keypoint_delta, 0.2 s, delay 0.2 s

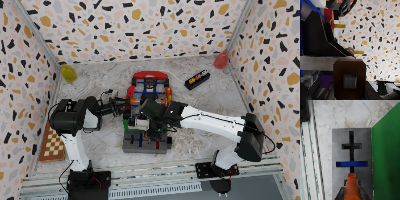R -31 763 308, -46 89 1, 5 2 100, 19. L -127 797 489, 96 1 29, -1 -100 4, 36. Camera 910, -1 84 54, 100 2 0

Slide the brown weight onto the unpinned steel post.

R495507501497498515495497488 L503500500499511499499489500
